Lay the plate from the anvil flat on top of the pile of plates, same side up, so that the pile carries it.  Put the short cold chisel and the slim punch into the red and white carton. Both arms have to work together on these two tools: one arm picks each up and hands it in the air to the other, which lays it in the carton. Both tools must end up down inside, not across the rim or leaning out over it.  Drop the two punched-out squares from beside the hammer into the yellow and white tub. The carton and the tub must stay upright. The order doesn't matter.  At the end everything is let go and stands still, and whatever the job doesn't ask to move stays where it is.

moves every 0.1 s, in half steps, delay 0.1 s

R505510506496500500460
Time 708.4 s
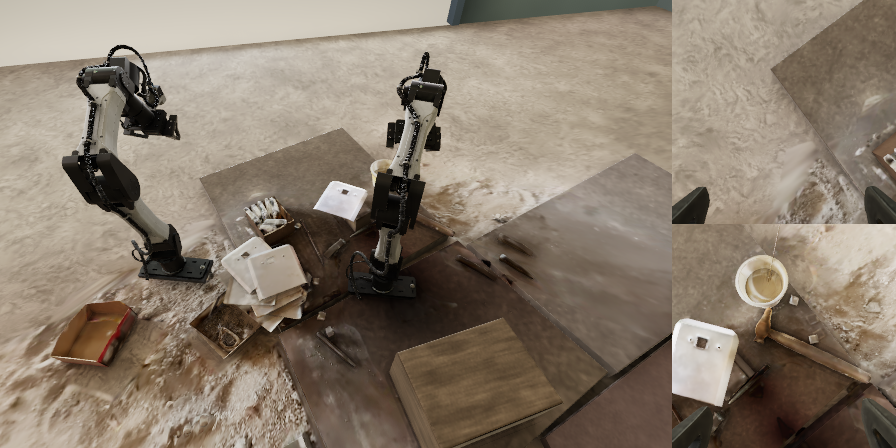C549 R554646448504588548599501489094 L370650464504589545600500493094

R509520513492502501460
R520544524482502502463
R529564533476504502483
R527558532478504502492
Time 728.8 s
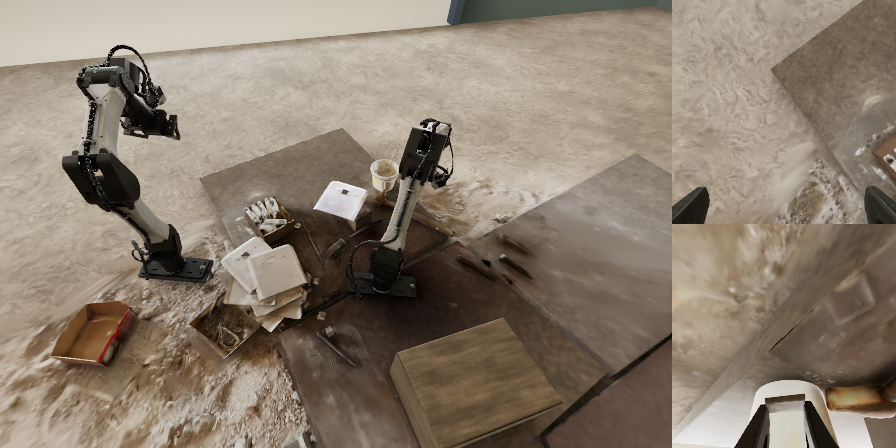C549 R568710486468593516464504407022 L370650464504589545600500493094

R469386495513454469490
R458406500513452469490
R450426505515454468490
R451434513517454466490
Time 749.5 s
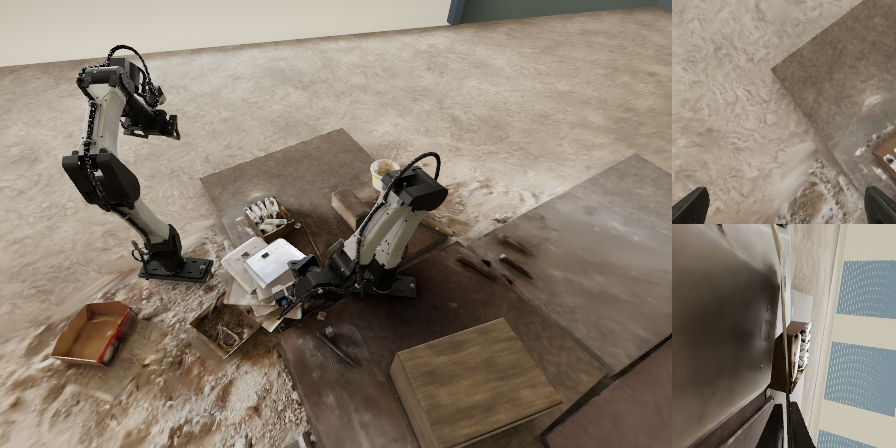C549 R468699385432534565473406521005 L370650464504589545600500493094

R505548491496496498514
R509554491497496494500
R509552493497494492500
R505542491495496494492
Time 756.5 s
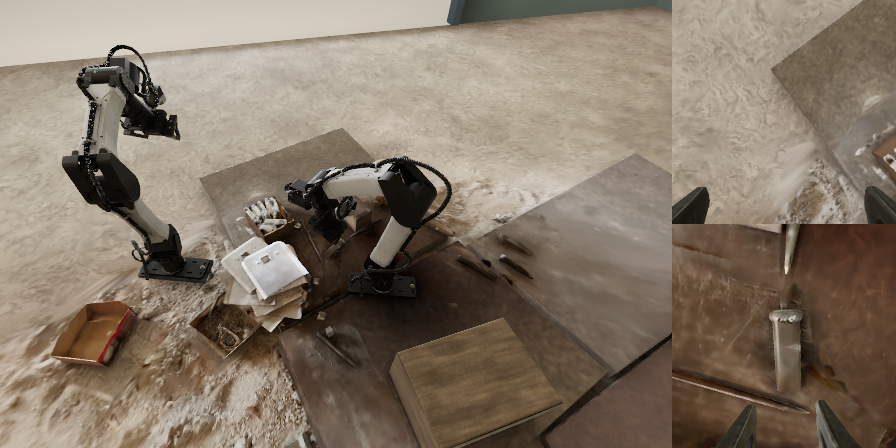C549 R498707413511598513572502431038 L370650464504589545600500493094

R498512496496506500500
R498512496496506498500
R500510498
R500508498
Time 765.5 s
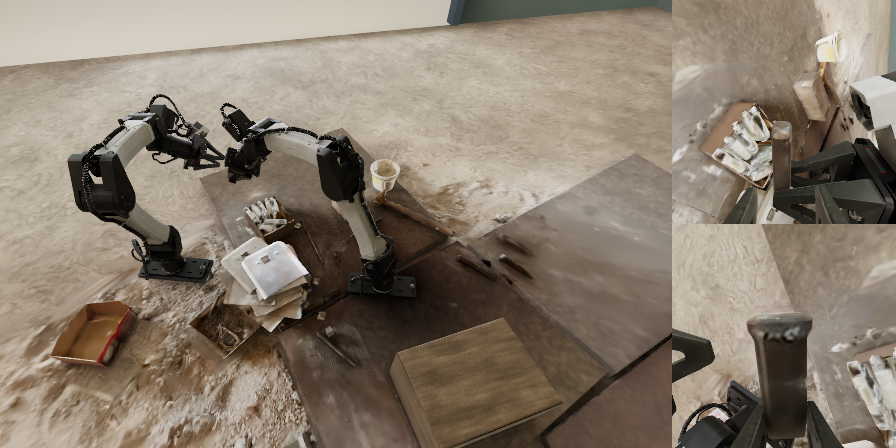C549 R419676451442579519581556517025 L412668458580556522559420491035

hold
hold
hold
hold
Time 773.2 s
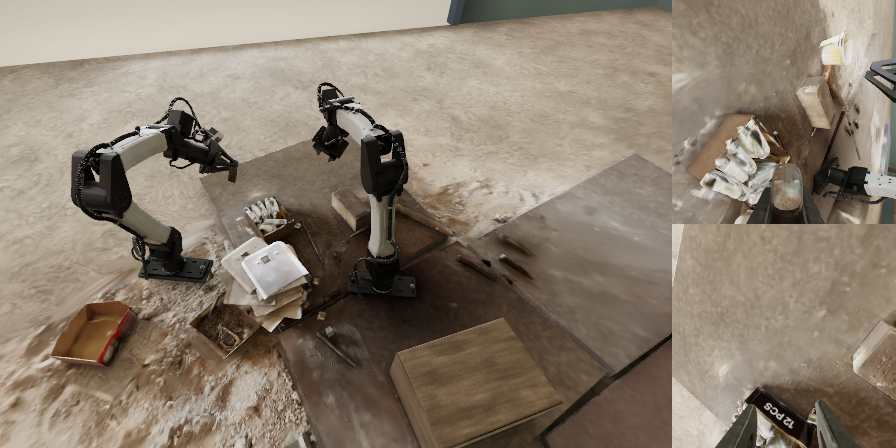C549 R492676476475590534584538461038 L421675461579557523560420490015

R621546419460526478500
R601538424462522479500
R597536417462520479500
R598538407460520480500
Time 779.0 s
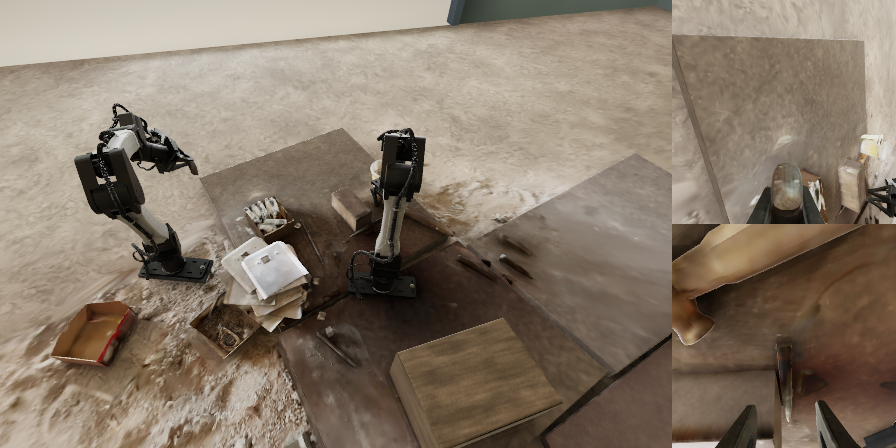C549 R540708446485598489557499418038 L377679473548566559566429526015

L311544449476444524490
L313542427474442522490
L316538404472442521490
L325536384468442519490
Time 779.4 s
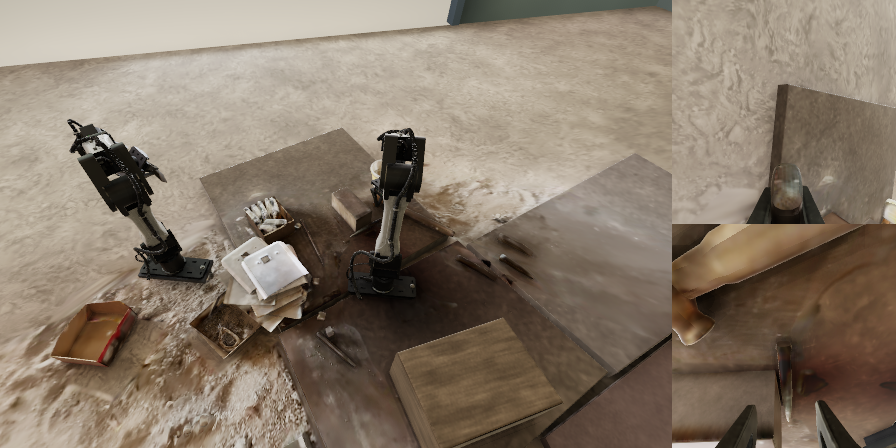C549 R540708446485598489557499418038 L347684465519573565558438553015

L339538362465442515490
L357538342463442511490
L377538323463442507490
L398536311460442502490
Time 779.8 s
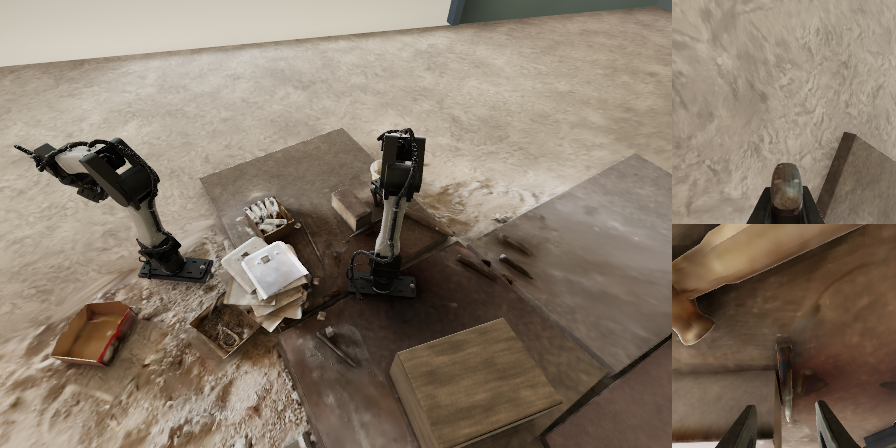C549 R540708446485598489557499418038 L320688444490581558538449577015

L422536302460444498490
L447534296461446492490
L473532294461448488490
L497530295462450483490
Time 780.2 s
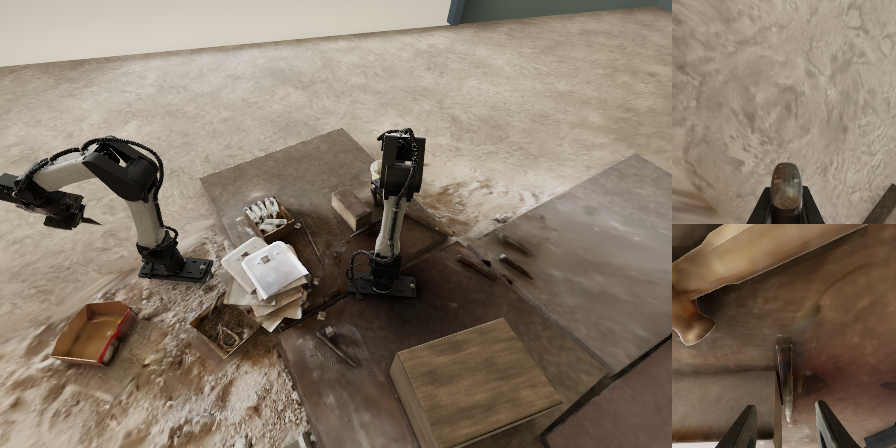C549 R540708446485598489557500418038 L306692414471587539507461592015

L520528303466452479490
L541528311470454475490
L558526324471456473490
L574524339475458470490
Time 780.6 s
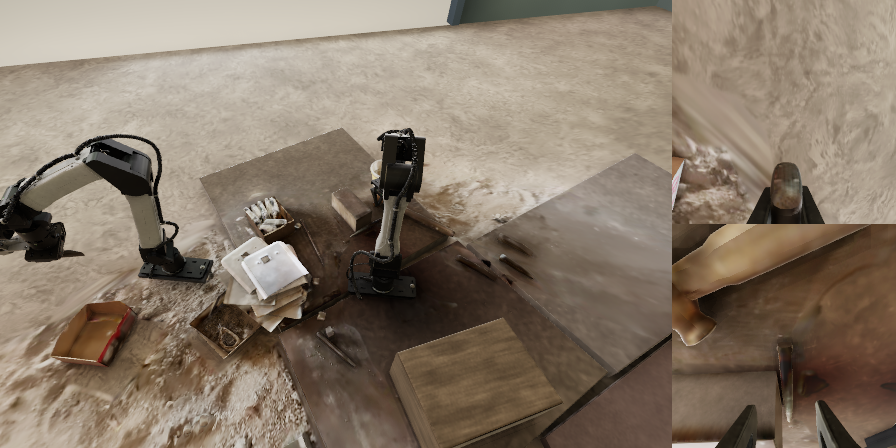C549 R540708446485598489557500418038 L307694383466592518476473593015

L585522356479462468490
L592520369483464467490
L598518387485468467490
L599516402489470467490
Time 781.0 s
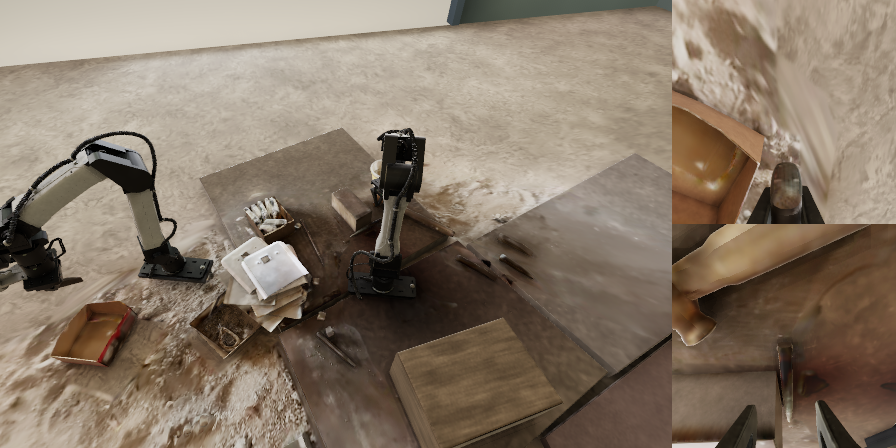C549 R540708446485598489557500418038 L318696360471596502451483586015

L597514419493474469490
L592514433495478468490
L583512446497482470490
L573512461499486472490
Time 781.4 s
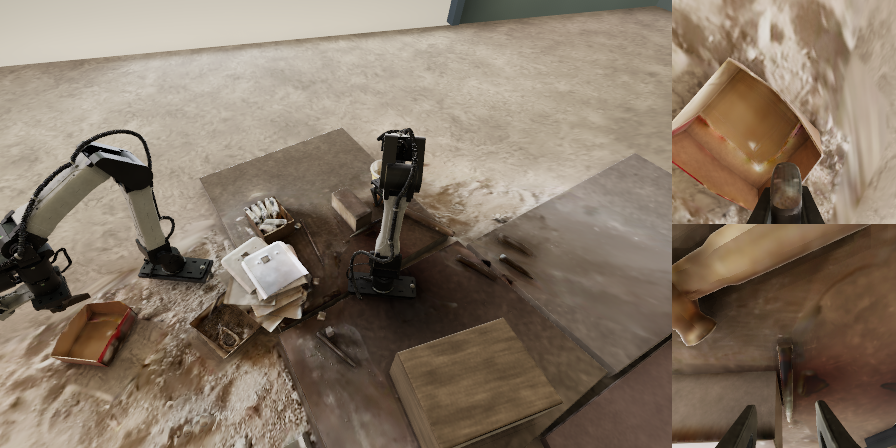C549 R540708446485598489557500418038 L329697347478597493436490576015

L562510472500490474490
L550510481502496478490
L539508490502500480490
L532508495504502480490
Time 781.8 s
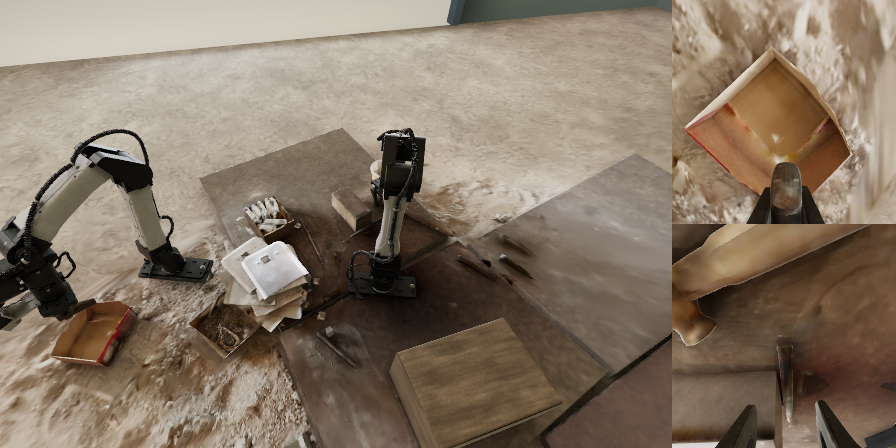C549 R540708446485598489557500418038 L334697343481598491431494572015

L528508497504502482490
L526508498504502482490
L526508498504500482490
L526508498504500482490
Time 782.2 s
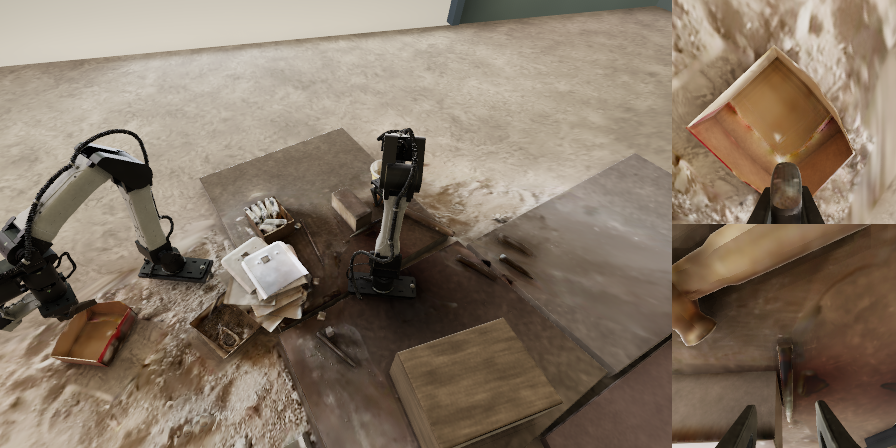C549 R540708446485598489557500418038 L335697343482598491431494572015

L524508498503500484490
L518504500501500490490
L512502501501500494490
L506500501
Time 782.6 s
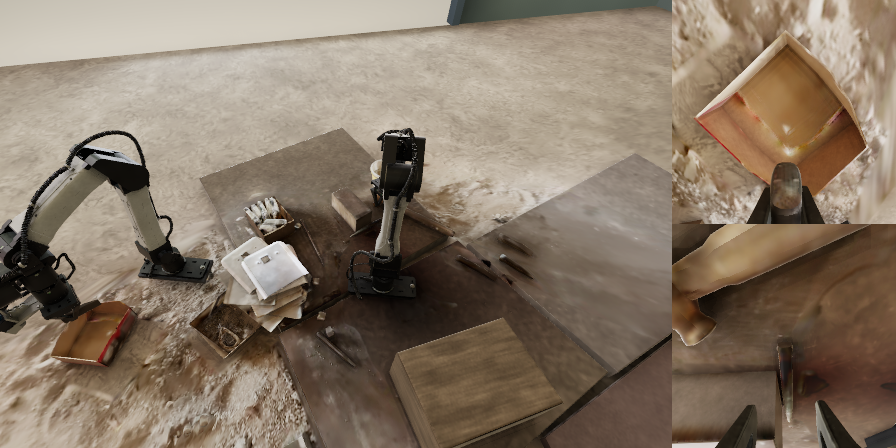C549 R540708446485598489557500418038 L338698343489599492431498572015

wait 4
L490508505500504502490
L483514512500510502490
R494508499 L476534520500522500490
R490514499 L474552526500532500490
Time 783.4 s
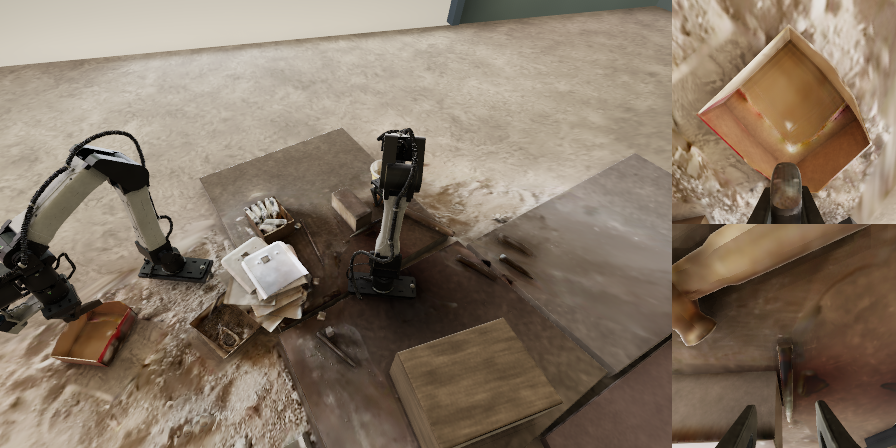C549 R540708446485598489557500418038 L338698343490599493432498573015

R492532497502498498500 L471574535500544500490
R494544501504494498500 L469582533500548502490
R496550502504494498500 L466586525498546504490
R499546508506494497500 L466588519497542506490
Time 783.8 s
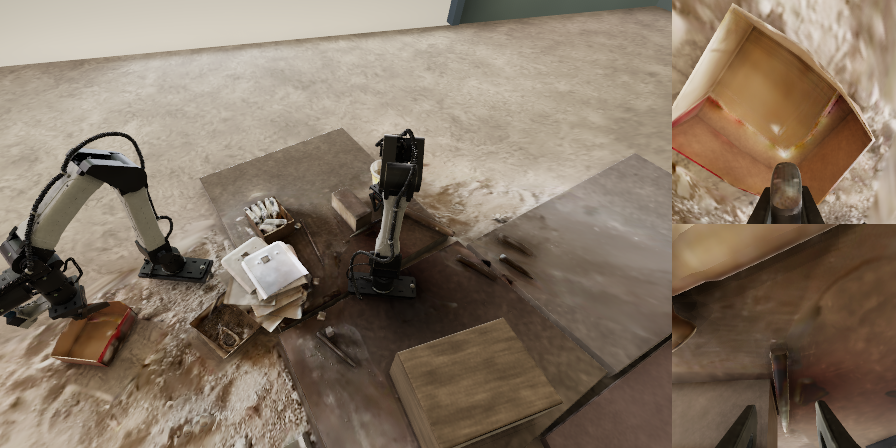C549 R539714444485598488558499418038 L337708348492600497446498584015

R499536512508494497500 L469588513497530508490
R499526512508494497500 L473580509497520510490
R499518512508496497500 L474566504497512510490
R499510512506496497500 L476542502495510512490
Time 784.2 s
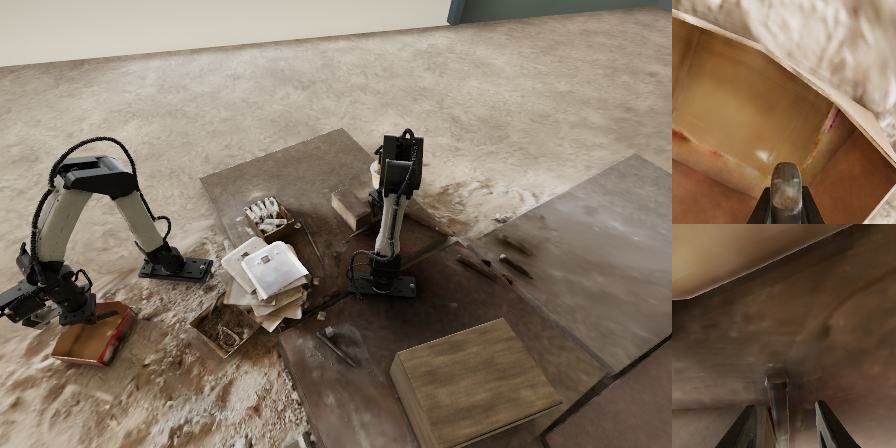C549 R539720444485598488558499418038 L336720350493600498457499590015

R499512508504496498500 L476536504497508510490
R499512506 L481536508499506510490
R498514504 L485540513501506508490
R498512504 L490538517503506506490
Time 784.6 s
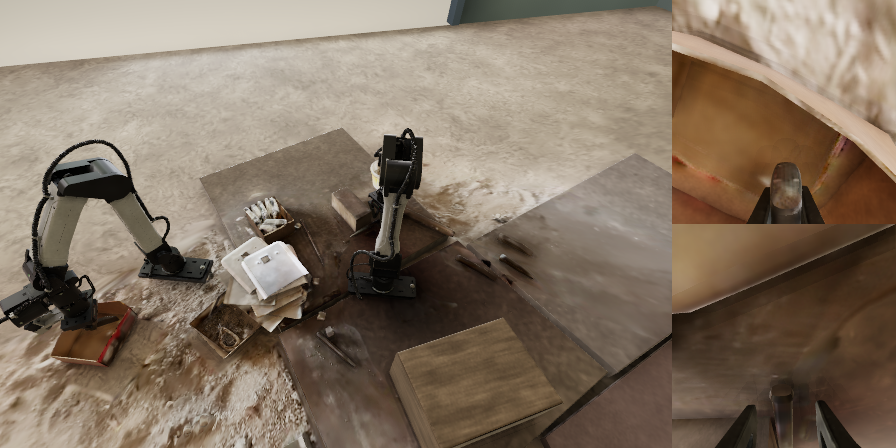C549 R539721444485598490558500418038 L334725348491599496459500591015

R498508504 L490530517503506506490
R498508504 L487526515503504508490
R498510502 L488526517503504508490
R504508502 L495524514503504506490
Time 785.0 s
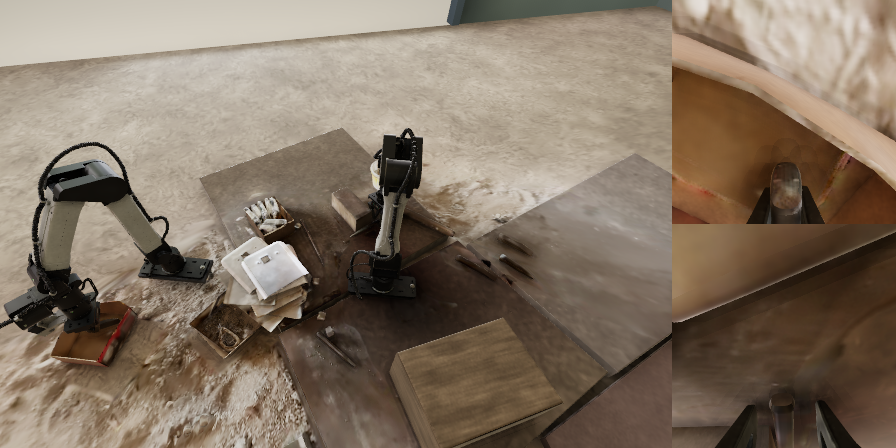C549 R539723444485598490558500419038 L334728348490599495459500591015

R510506501 L499520510503504506490
R508506501 L499514510503504506490
R508506501 L497514514505504506490
R506506501 L497514516505504506490
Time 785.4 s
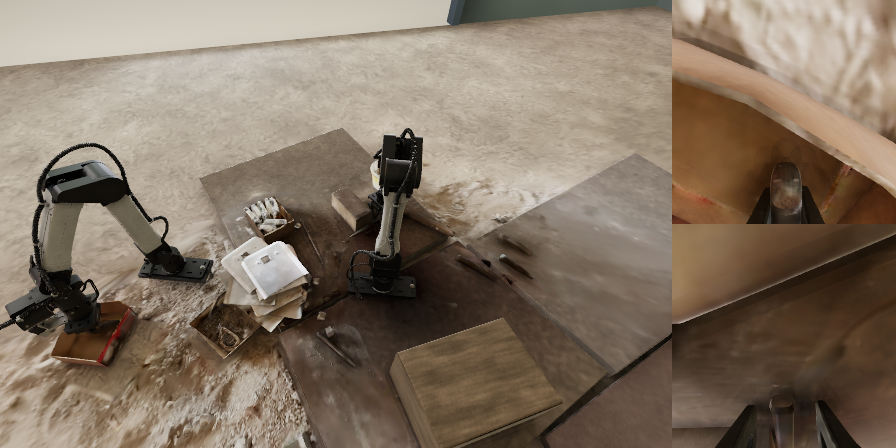C549 R539723444485598490558500419038 L334729348490599495460501592015

R504506502 L497514516505502506490
R504506502 L497514516505502506490
R504506502 L499514516505502506490
R506506501 L499510514504502504490
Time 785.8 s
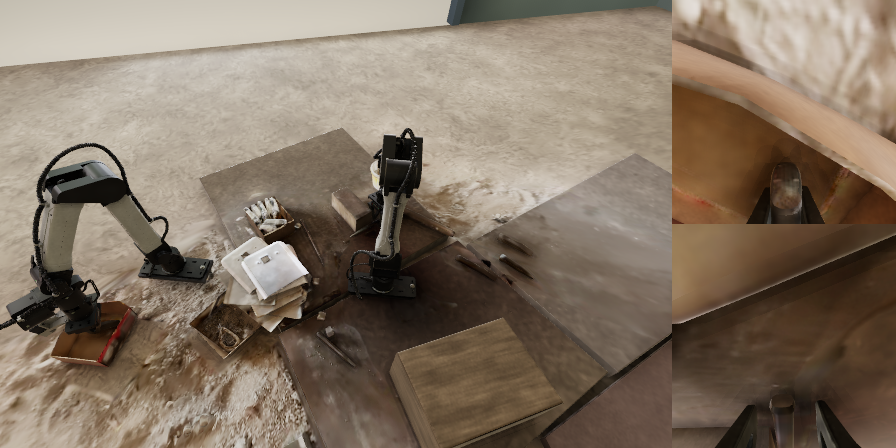C549 R539723444485598490558500419038 L334729348489599495461500592015

R506506501 L497506506
R504506502 L494502501
R504506502
R506506501
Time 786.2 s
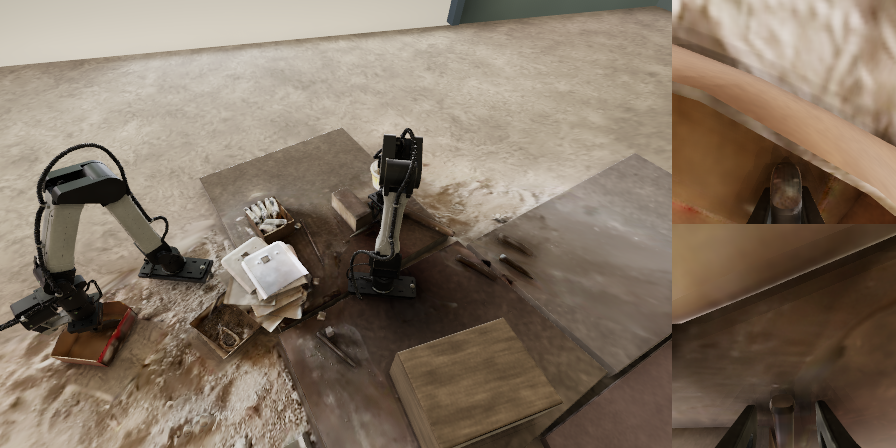C549 R539723444485598490558500419038 L333730349488599497462498592015

R506506501
R504506502
R504506502
R504506502
R506506501502496498463 L502500502500500500514
R506506501502496498463 L502500502500500500514
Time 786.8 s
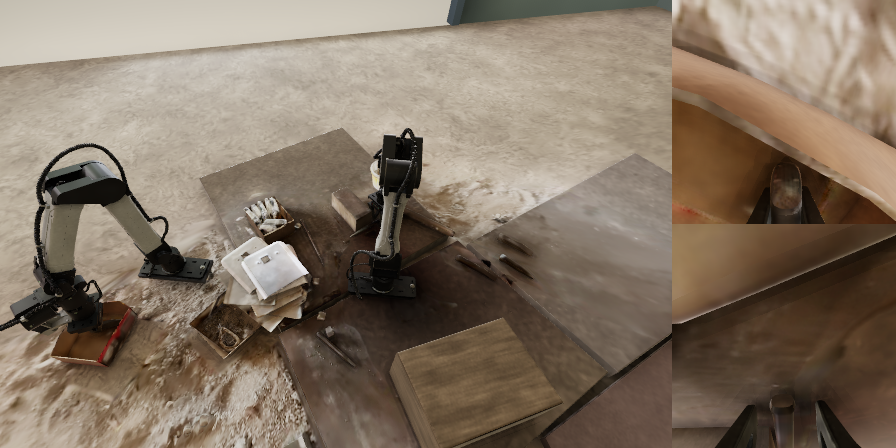C549 R539723444485598490558501419027 L333730349487599497462498592016

R506506499500496498485 L502500502500500500512
R504506500500496498487
R504506502500496498487
R504506502500496498487
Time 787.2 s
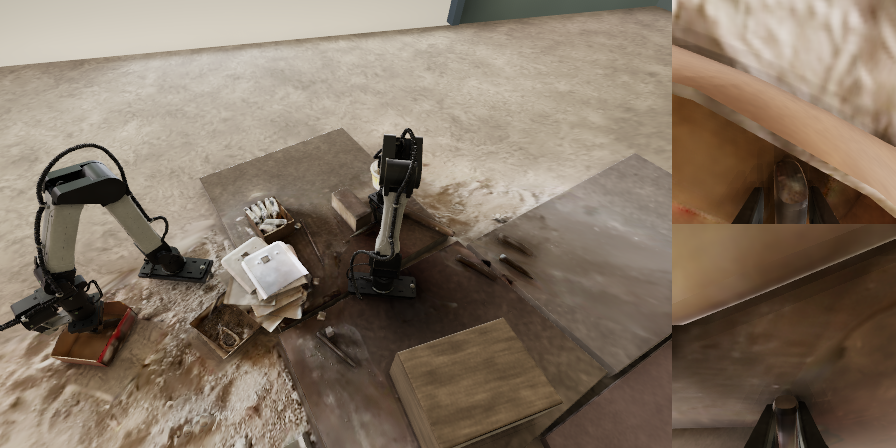C549 R539723444485598490558500419014 L334731350488599497462498592028

R508498497 L500482500
R511490493 L500466500
R519466484502496498490 L498426498
R526442478504496498490 L498386496
R529404471512494495490 L495356494498500500506
R523370470519490492490 L502348502502500498506
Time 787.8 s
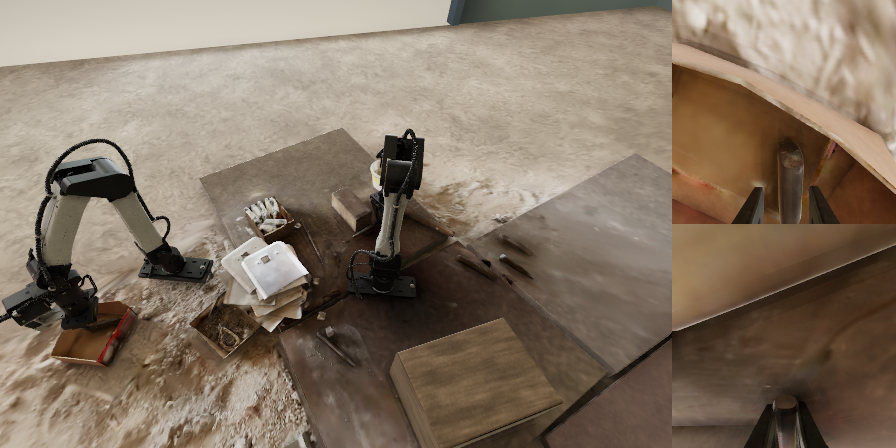C549 R541721444486599491559501419014 L332721348486599495462499592029

R512362477523486492490 L513386515507500493500
R505370486521486492490 L520424524509500491500
R503384494519486492490 L522452526511500491500
R488402517519482492490 L518464520507500493500
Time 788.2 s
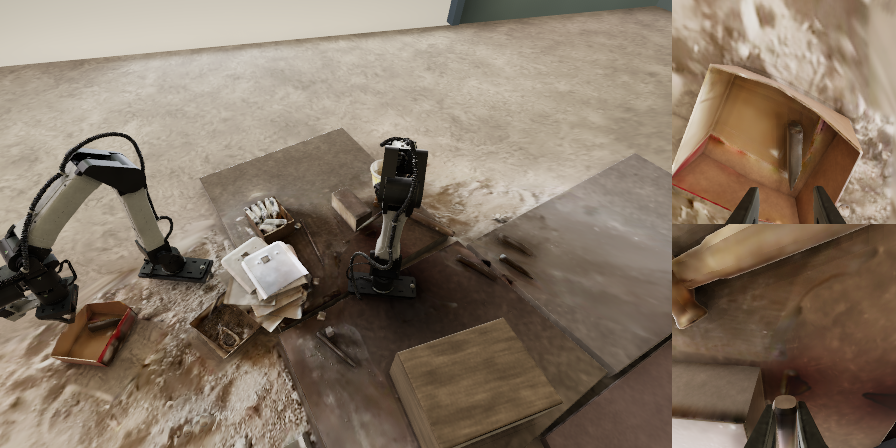C549 R543704441489599502563509422014 L331705347486599495462499592033

R471412535521478492490 L509468511
R466424543520480494490 L505474506
R455434552522480496490 L502474504
R449446557520480496490 L500474502
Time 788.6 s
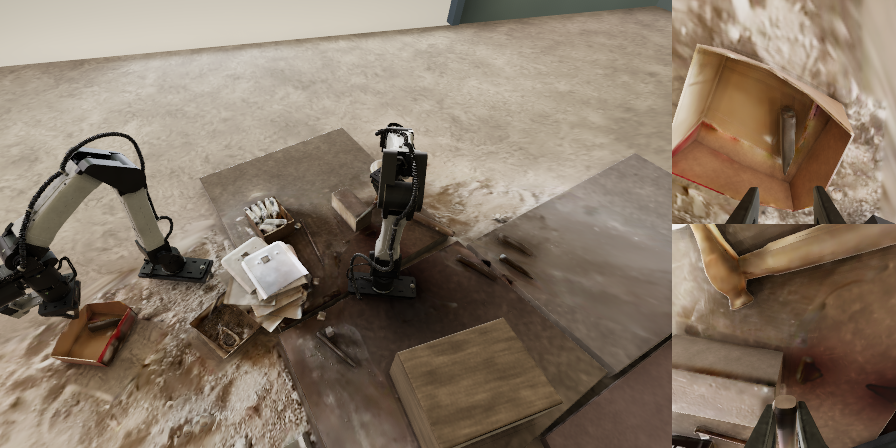C549 R539695446491599509570513429014 L333704349488599498462498592033

R440454564518480496490 L500474500
R455462554516488499490 L500478500
R455462556518490498490 L500486500
R447458559522490500490 L500496502
